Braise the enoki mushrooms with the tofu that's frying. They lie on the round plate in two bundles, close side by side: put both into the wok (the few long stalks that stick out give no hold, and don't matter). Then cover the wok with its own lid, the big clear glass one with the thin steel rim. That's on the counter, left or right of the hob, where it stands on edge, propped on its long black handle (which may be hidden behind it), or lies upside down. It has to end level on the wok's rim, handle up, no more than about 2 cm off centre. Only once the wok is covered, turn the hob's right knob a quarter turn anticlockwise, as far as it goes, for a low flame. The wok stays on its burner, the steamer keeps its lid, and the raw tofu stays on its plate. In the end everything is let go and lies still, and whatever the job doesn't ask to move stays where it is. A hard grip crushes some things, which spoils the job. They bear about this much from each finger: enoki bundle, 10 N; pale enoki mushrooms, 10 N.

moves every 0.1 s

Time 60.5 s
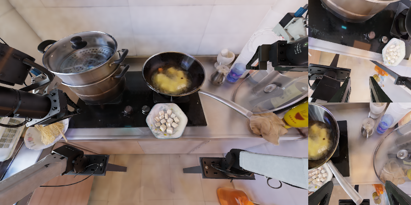C558 R588565326499587549600502497093 L437584293518594530593474525034

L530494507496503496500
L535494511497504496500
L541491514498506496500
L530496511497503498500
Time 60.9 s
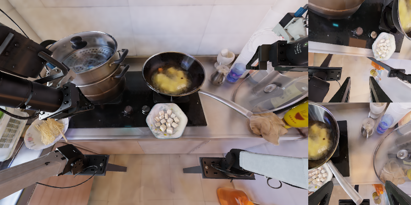C558 R588565326499587549600502497093 L448580295526593527594469516034

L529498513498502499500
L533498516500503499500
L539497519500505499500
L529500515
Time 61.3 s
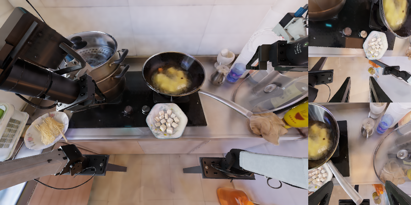C558 R588565326499587549600502497093 L460578299530592525594466510034

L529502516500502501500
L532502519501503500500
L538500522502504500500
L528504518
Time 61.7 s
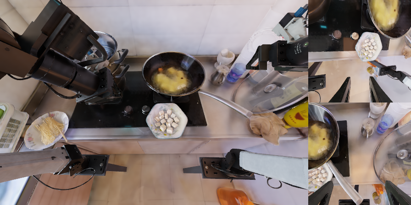C558 R588565326499587549600502497093 L471577304533591524593465505034

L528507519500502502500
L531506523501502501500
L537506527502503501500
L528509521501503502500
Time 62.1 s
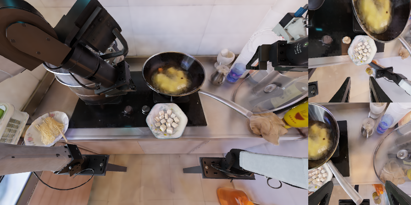C558 R588565326499587549600502497093 L481577311535590525593464502034

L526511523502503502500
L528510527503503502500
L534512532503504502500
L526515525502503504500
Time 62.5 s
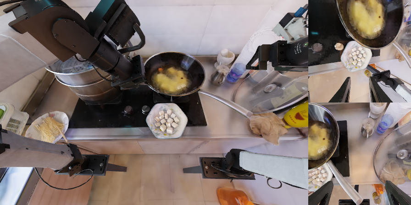C558 R588565326499587549600502497093 L491578318537589526593462499034

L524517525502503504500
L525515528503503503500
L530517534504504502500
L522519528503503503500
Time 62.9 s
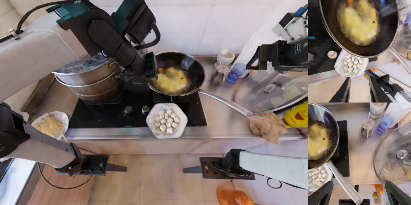C558 R588565326499587549600502497093 L500581326538588528592462496034

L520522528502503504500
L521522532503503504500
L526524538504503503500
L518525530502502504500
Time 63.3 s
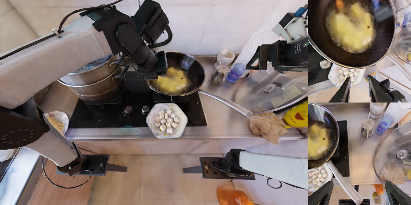C558 R588565326499587549600502497093 L508585334539587530592462491034

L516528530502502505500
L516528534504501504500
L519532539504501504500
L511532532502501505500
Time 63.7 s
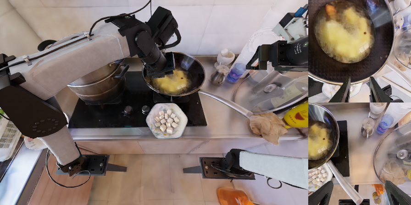C558 R588565326499587549600502497093 L515590341539586532592463488034

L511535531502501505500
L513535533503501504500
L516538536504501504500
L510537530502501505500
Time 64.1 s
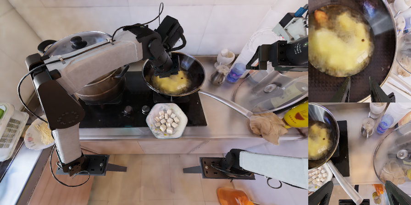C558 R588565326499587549600502497093 L522597349540585534592463485034

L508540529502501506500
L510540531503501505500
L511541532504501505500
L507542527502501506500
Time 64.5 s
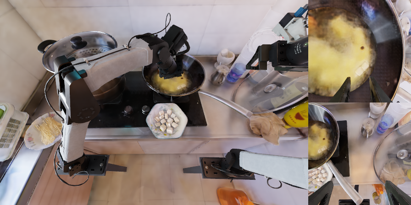C558 R588565326499587549600502497093 L527605355539585536592465482034

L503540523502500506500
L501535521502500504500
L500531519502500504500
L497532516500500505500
